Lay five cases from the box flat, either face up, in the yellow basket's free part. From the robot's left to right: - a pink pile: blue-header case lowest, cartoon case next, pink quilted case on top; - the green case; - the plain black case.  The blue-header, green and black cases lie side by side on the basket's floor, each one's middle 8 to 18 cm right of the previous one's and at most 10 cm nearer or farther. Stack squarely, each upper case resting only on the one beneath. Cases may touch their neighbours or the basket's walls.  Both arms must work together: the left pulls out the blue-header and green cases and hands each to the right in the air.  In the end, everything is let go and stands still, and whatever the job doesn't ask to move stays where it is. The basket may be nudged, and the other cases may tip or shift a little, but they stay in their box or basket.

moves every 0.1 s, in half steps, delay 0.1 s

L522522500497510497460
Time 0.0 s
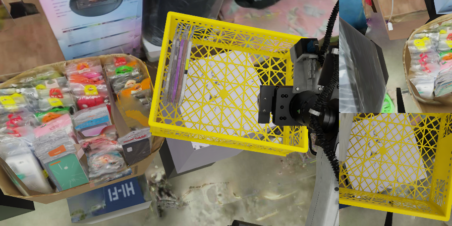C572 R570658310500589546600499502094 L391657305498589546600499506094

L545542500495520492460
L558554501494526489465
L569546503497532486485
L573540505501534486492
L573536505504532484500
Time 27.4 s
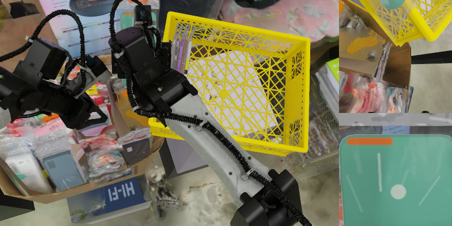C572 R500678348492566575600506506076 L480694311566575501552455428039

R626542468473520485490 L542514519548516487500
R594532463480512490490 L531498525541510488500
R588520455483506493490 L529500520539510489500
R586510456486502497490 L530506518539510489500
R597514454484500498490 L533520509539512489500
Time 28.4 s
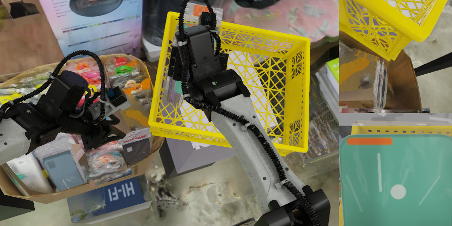C572 R534685344507576564599502488076 L490707306573568507535471411039

R568516458486496497490 L521530517523506496500
R569518456484494498490 L517536522520504499500
R583526451481494499490 L513548516516504502500
R569520456484496498490 L510544513514502503500
R559534454479492498490 L506544511509502504500
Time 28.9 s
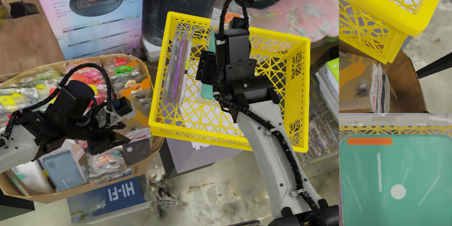C572 R550687342510579561599501483076 L493713305574567507531476408039

R552548454474490501490 L506542513509500504500
R560564450469492503490 L504550512507500505500
R557582453463494503490 L501556509503500508500
R536602456457492505490 L499558508503500508500
R519622458450488506490 L499556508503500508500
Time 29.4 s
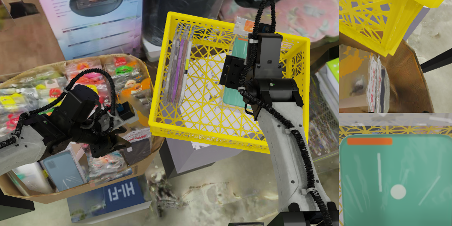C572 R563692340511583554598500481076 L493720304572569505531475408039

R508600458458490507490 L500542511504500506500
R507592455463492507490 L502530511507500505500
R504580457467492507490 L502520511509500504500
R503584458467492507490 L501514513510500502500
R503576460470494505490 L501514513510500502500
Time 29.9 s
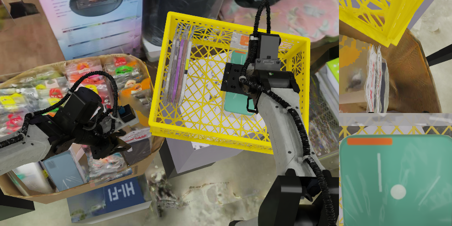C572 R565707340508591541599499483076 L493724303570571503531473409039

R500566461474494505490 L501514513510500502500
R499554465479494505490 L501514513508500501500
R498552467479496505490 L501514513508500501500
R499550470481496505490 L501514513508500501500
R499548470481496505490 L501514513508500501500
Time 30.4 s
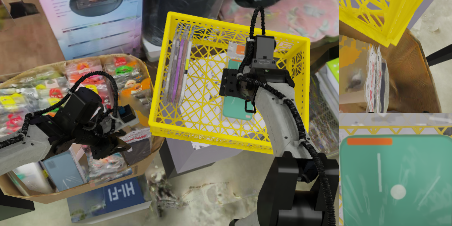C572 R566715338507594533599498484076 L493724303570571503531474409039

R499544470483496504490 L501514513508500501500
R501542470483496504490 L502512511508500501500
R502544468483496504490 L501510509506500500500
R500538468485496505490 L500504506
R500534468485496505490 L499504504
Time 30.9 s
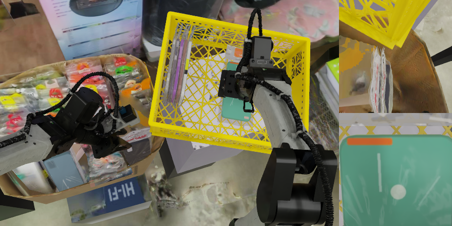C572 R566718339507595530599498484076 L493726305570571505531476408039

R500528468485496505490 L497506501
R499526470485496505490 L497506501
R500526468485496505490 L497506501
R500524468487496506490 L497506501
R499522470487496506490 L497506501
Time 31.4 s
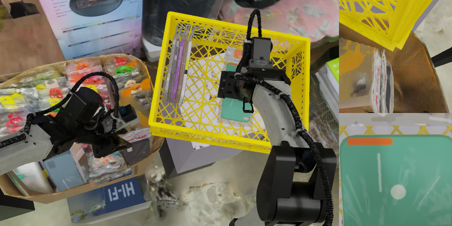C572 R566719338506595530599498484076 L494725305571570506530477408039

R499522470488496504490 L497506501
R500522468486496503490 L497506501
R500522468486496503490 L497504501
R500524468486496503490 L498504499
R500522468486496503490
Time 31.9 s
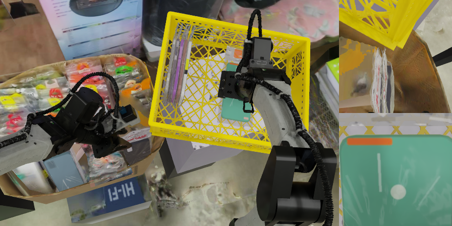C572 R566719338506595530599499484076 L494726305570571506531477408039

R500522468486496503490
R500522468486496503490
R500524468486496503490
R500522468486496503490
R499522470488496504490
R499522470488498504490
R499522470488498504490
R500518472488498504490
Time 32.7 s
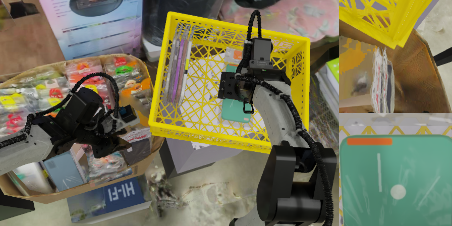C572 R566720338506595529599498485076 L493726305570571506531477408039

R499518474488498504490
R499518474488498504490
R499518474488498504490
R499516474488498504490
R499516474488498504490
R499516476490498503490
R497516475490498503490
R497516475490498503490
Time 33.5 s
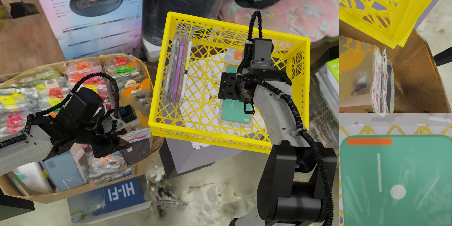C572 R566720338505596529599499485076 L493726305570571506531477408039

R498512478490498503490
R498512478490498503490
R498512478490498503490
R497518480493498502490 L498504499499500502492
R499522480496498500490 L498510499497500501492
R499526480 L498512499497500503495
R499524487500498500490 L497516497
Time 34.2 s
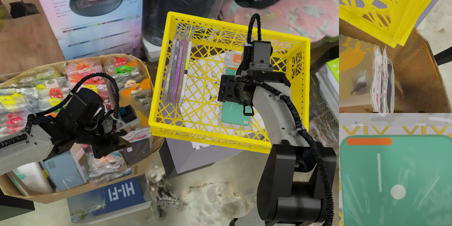C572 R566722336505596527599499485076 L493727305570571505531477408032

R498522493504498501490 L499514497
R500520496 L499512497497500501500
R499520497 L498512499497500503500
R498518499504498501490 L498512499
R500520496 L498510499497500503500
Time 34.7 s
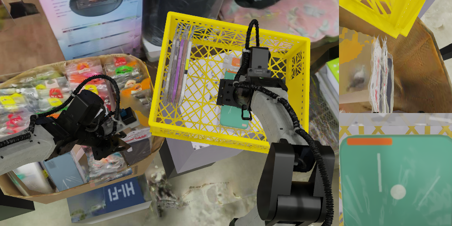C572 R566726336505596529599499485076 L493730304569573504531475408032

R499520491 L498514499
R498514493 L497516497497500503500
R498510493 L497516497
R499510491 L497516497497500503500
R499510491 L497518497494500504500
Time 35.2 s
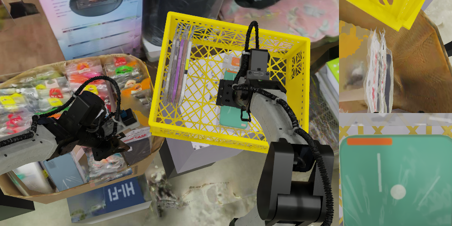C572 R566727336505595531599499485076 L492733304568573503532474409031

R500510489 L495518496494500504500
R500510489 L495520496494500504500
R498512489 L495522496495500507500
R498512489 L493524495493500506500
R498510489 L493522497495498507500
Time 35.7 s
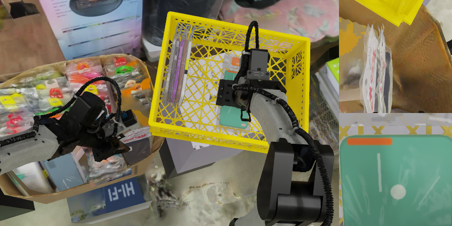C572 R566727336505595531599499485076 L493734303568574502531473409031

R498512489 L491518496495498507500
R498512489 L491518496495498507500
R498510489 L491518496495498507500
R498510489 L491518496495498507500
R498512489 L491518496495498507500
R498512489 L491518496495498507500
R498512489 L491518496495498507500
R498510489 L491516496495498507500
R498510489 L491516496495498507500
R500510489 L491516496495498507500
R499508491 L491516496495498507500
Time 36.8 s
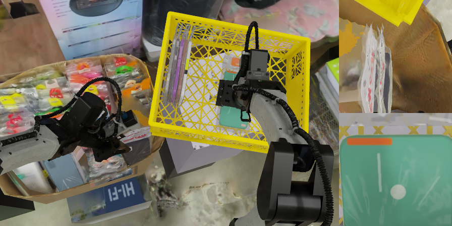C572 R566727336505595531599499485076 L493735303568573501531473409031

R499508491 L491516496495498507500
R499508491 L491516496495498507500
R499508491 L491516496495498507500
R499508491 L491516496495498507500
R500506494 L491516496495498507500
R500504496 L491516496495498507500
R500502496 L491516496495498507500
L491516496495498507500
L491516496495498507500
L491516496495498507500
L491516496495498507500
R501500498500500500514 L489518496493498508495
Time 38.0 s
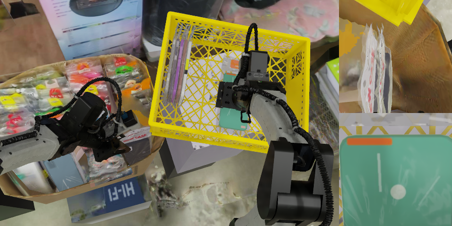C572 R565728335504595530599500486076 L493735303568573501531473409031

R500500500500500500510 L490522494493498508495
R500498500500500500506 L488526493493498508500
L488528493492498510500
R500476500 L488528498495498509488
R500454500503500499500 L491528501498498506488
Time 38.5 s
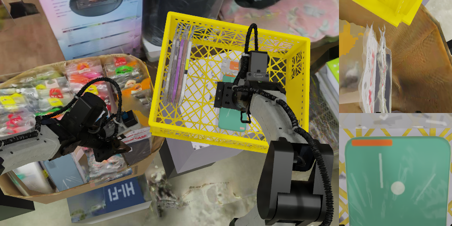C572 R565728335504595529599500486085 L493735303569573501530473409025

R499426497507500498500 L489530500500498506478
R499396497514500497500 L490528498500500506484
R498370499520500497500 L488528493497500507500
R499392502519500496500 L485528488495502509500
R491400496518496498510 L485528488495502509500
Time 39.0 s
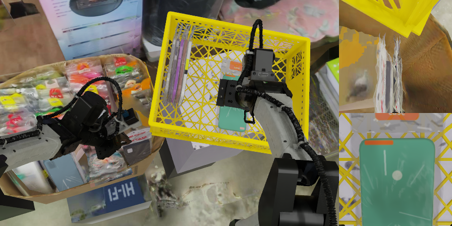C572 R565718334505594534599500486085 L494735305570571504530476408001

R481408488517492500510 L485528488493500508500
R475398486522488500506 L485528488493500508500
R453398488528478505500 L478512489493502508500
R432410488531468510500 L471498491495502509500
R418432485530460512500 L464470493493502508500
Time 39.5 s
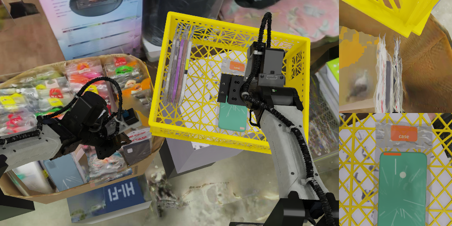C572 R562703333502589546600502492094 L494735306570571504530476408001

R415446486529458513500 L462440498495502507500
R434454498526468510500 L461436500495502507500
R436448505530468512500 L466414506
R432442508532468512500 L471390514
R438444506532470512500 L471386514
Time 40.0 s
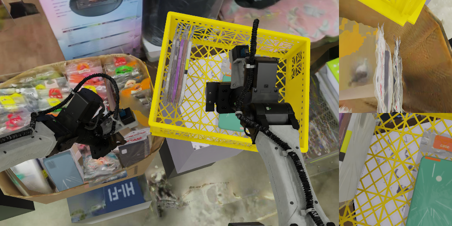C572 R551698330485583554599509513094 L491732305567574501529475408001

R436440505532468510500 L465378512504498495500
R438440506534470511500 L462380504504496495500
R435440502534468511500 L460380497504498495500
R429440496534468513500 L457376494504496495500
R425440488535468514500 L454372491504496495500
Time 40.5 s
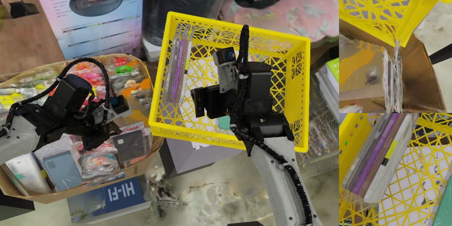C572 R541694329471575560594512531094 L488715308570571505529479407001

R423442483537468515500 L454372486505494493500
R419444471537468515500 L452376490498488493500
R418444464540470513500 L451382494492482493500
R413444458540472513500 L449390497486478492500
R416444457541474516500 L452406501480474492500
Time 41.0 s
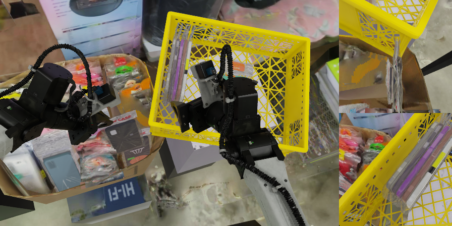C572 R527691322455565562586513550094 L484697309573567512532481407001

R420444458540476518500 L457418500475472492500
R422446457538478517500 L460428499472470494500
R444446474532486517500 L466438493477476493500
R445446476532490517500 L464436493477476493500
R443448476531490519500 L469434492478476491500
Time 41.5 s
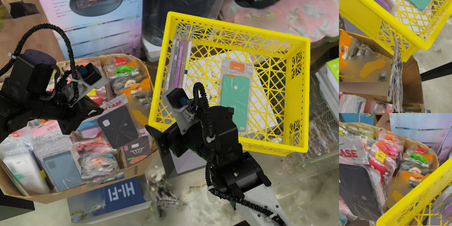C572 R512690311440553560574508567094 L479689313573566516545471415001

R432452465533488519500 L471432497476474491500
R449450478530492518500 L477436493482480491500
R455452495528498517500 L478432496483478489500
R457454505525500518500 L479426498484478487500
R455462506523500518500 L478422500484476487500
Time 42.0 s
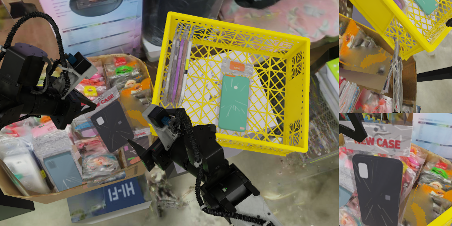C572 R501689304431544558565503576094 L475687314571568516555460427001

R459472506519500516500 L481418504491478486500
R472468511516504515500 L489424502497486486500
R485460511514506514500 L489424502497486486500
R493458512511508515500 L490422505499486487500
R494462510510506513500 L489418506499486485500
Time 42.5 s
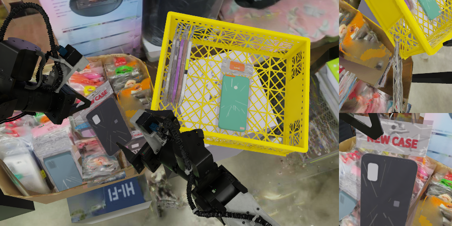C572 R496690303428539558563500578094 L473684315570569517562452438001

R495464509508506512500 L489422506499486485500
R495468507508506512500 L487424506499486487500
R495468507506506511500 L490424505499486487500
R495468507506504511500 L492426503501488487500
R495468507506504511500 L494436500502492488500
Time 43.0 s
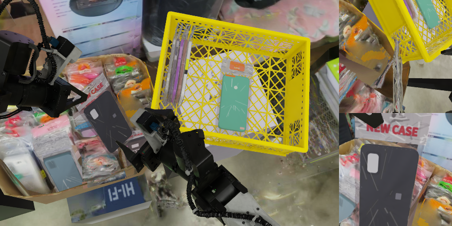C572 R496689304428538558563500578094 L471680317570569519566448446001

R495470507506504511500 L493442497504494489500
R495470507506506511500 L494444498506496490500
R495468507506506511500 L494444498508498490500
R497470507506506511500 L494444498508498490500
R495470507506504511500 L494444498508498490500
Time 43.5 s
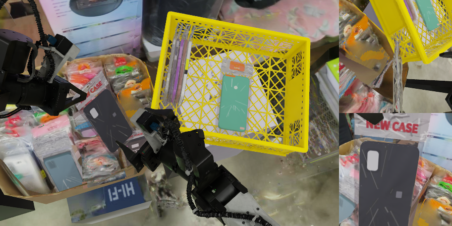C572 R496689304428538559563500578094 L471680317570569519567446449001

R495470507506504511500 L496442499508498490500
R495470507506504511500 L496442499509498488500
R497470507507506509500 L496442499511498489500
R497470507507506509500 L496442499511498489500
R495470507507506509500 L496442499511498489500
R496470505506504511500 L496442499511498489500
R496470505506504511500 L496442499511500489500
R496470505506504511500 L496442499511500489500
R497470507507506509500 L498444499510500491500
R497470507507506509500 L500448496510500491500
R497470507506506511500 L500448496508500490500
R496470505506504511500 L500452494508500490500
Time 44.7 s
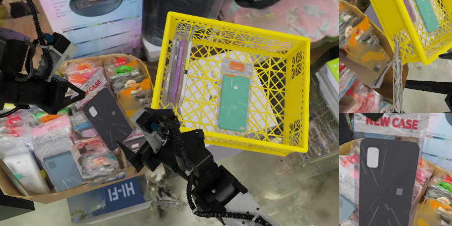C572 R495689304428537559563500577094 L471679318570568520567446449001

R496470505506504511500 L500452494508500490500
R496470505506504511500 L500452496508500490500
R495472507507504509500 L500452496508502490500
R497470507507506509500 L500454496507502492500
R497470507507506509500 L500454496507502492500
R497470507507504509500 L500454496508502490500
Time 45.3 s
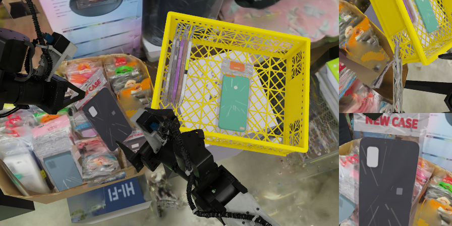C572 R495689304428537559563500577094 L471678318570568521567446450001

R496470505506504511500 L500456494508502490500
R496470505506504511500 L500456494507502492500
R497470507507506509500 L500456494507502492500
R480488512504506512500 L501478498504500495500
R463508518499506513500 L499498502500500500500
R451524522497506514500
R450520523498508516500
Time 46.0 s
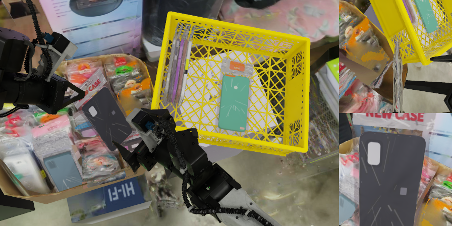C572 R492694304428540557563502578094 L471678318570568521567446450001

R463492522504510519500
R465476523507510522500
R466472526509510521500
R465480525508508518500
R472474521506508517500 L500496500
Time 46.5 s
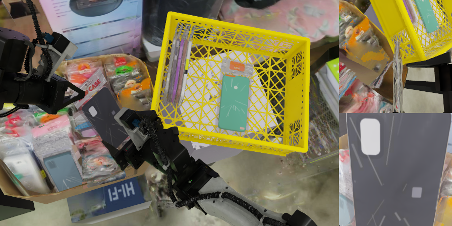C572 R486701306428541556564506577094 L471678318570568521567446450001

R477478521505508515500 L500496500
R479484520502506511500 L500496500
R478488519500506511500 L500496500
R478494517499506508500 L500496500
R480498518497506507500 L500496500
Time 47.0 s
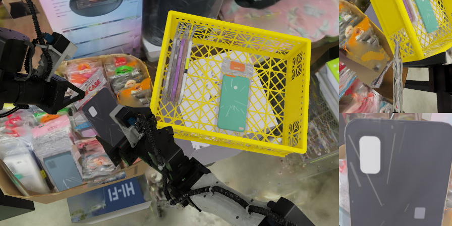C572 R483701309427536559564506576094 L470678318570568520567446450000

R481502516496504505500 L500496500
R483506515494504504500 L500496500
R487506510494504504500 L500496500
R492506505492504503500 L500496500
R494508504492504503500 L500496500
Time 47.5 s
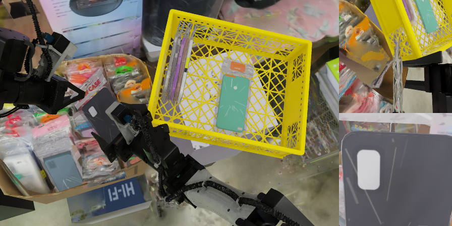C572 R480700311427533560564505576094 L470678318570568520567446450000

R496508505490504503500 L500496500
R496508505490504503500
R495508502491504501500 L502496501
R493508502491504501500 L502496501
R495508502491504501500
R496508505491504501500
R496508505491504501500
R494506504496502500500 L500498500
R492506503500500500500 L500500500
R492506503
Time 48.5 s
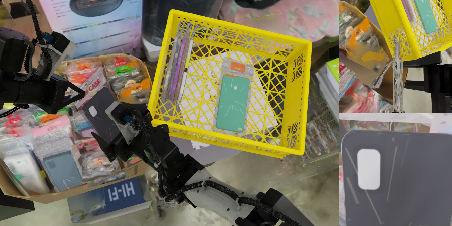C572 R480700311427533560564505576094 L471678318570568521567446450000

R494506504
R495506502
R495504502
R494504500496500500474
R496504500496500500474
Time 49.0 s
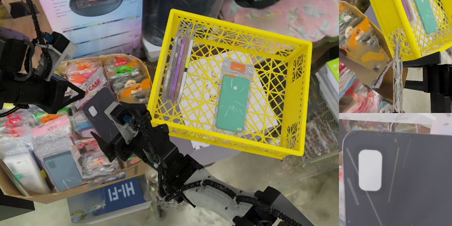C572 R480700311427532560564503577088 L471678318570568521567446450001

R494504500495500502485
R494504500495500502491
R494504500495500502491
R494504500496500500491
R494502500
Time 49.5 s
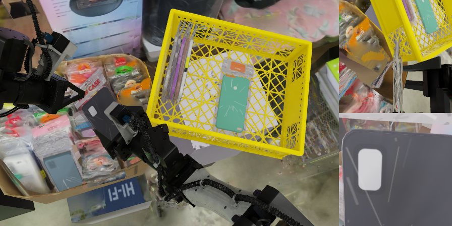C572 R480701311426532560564503577077 L470678318570568521568446450001

R494502500
R494502500
R496502500
R496502500
R496502500
R494502500
R496502500
R496502500
R496502500
R496502500
R496502500
R496502500
R497502501
R497502501
hold
R497502501
R497502501
R497502501
R496502500
R497502501
R497502501
R497502501
R496502500
R496502500
L502500501500500500534
L502500501500500500534
L500500500500500500522
R496480505502502507490
R493474506505502508490 L498504499
R493474506507500509490 L496506499
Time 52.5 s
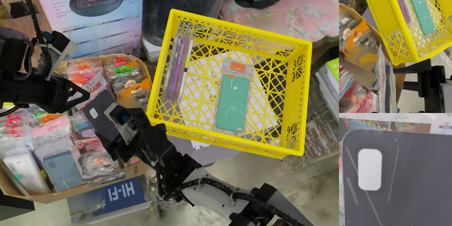C572 R480704311428537558564505576077 L471677318571567521566445449033

R510452525497504497490 L469478497504492500500
R525432546487506484490 L442450495511486494500
R537422559484520481490 L451466494515494499506
R553428563484532481490 L476492491517506507506
R558458555483540478490 L503532493513518516500
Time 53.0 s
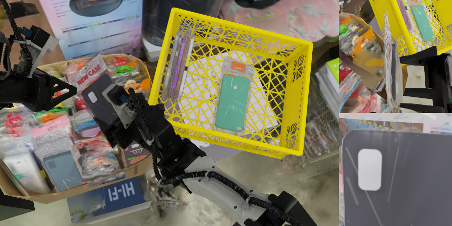C572 R481695318432543559568508573077 L465671319572563528567446448038

R560484551479548477490 L510562497508520523500
R562484556482554480490 L513570499510522525500
R561482563484556481490 L515574499509522527500
R563486565484558481490 L512576502511522528500
R567484565484560481490 L509574505513520528500
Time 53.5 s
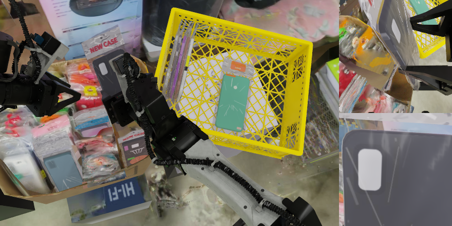C572 R488687329453556568585507553077 L467676318572566524562456435039

R568482563486560482490 L507576505514520531500
R569480561486560482490 L507576505514520531500
R574480559486560480490 L507576505514520531500
R579482556485560479490 L507578505514520531500
R596494533486550480490 L505574504512518530500
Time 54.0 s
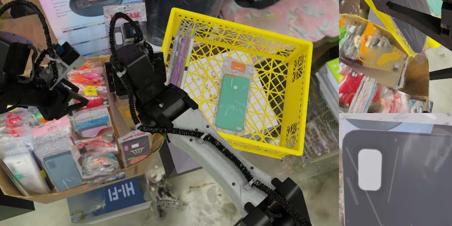C572 R495682342481566573597504523077 L470685319568571521556469423039

R613504512488540482490 L503570503511516528500
R624514497488532482490 L501564503509514527500
R620508489491524486490 L499562502507512526500
R616502479495516490490 L500562500507512526500
R612496471497510490490 L500562500507512526500
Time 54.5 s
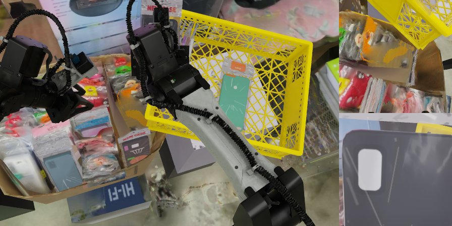C572 R512684346501573568600497501077 L472692319563575519549480416039

R579486475502504494490 L498554499504508523500
R571486478502500494490 L498556499504508523500
R571494476500498494490 L498558499504508523500
R585500475498498493490 L499564497506512524500
R569492484502498494490 L497558497504508523500
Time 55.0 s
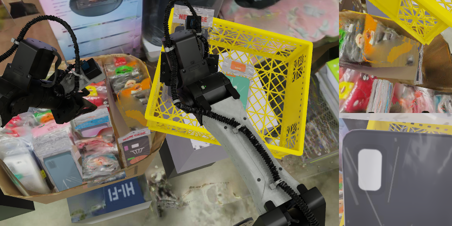C572 R529686343507576565600495495077 L473696320560578519544487411039

R565490482502496494490 L497558497504508523500
R567492481502494494490 L496558499503510525500
R582496478502494494490 L499564497505512526500
R564492484504496495490 L495558496501508524500
R561490487504494495490 L495560496501508524500
